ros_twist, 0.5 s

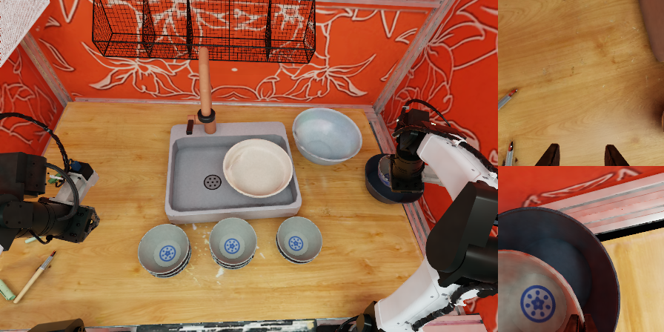R 350 -472 104, 4 -41 -91, -97 21 -14, 5. L 239 306 145, 37 -10 -92, -25 -97 0, 34. Camera 0 0 717, 56 -7 -83, -3 -100 7

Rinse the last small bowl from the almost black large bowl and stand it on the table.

right_twist: {linear: {x: -0.018, y: 0.135, z: 0.051}, angular: {x: 0.00, y: -0.03, z: 0.43}}
right_gripper: {position: 0.000}
left_twist: {linear: {x: 0.000, y: 0.000, z: 0.000}, angular: {x: 0.00, y: 0.00, z: 0.00}}
left_gripper: {position: 0.034}
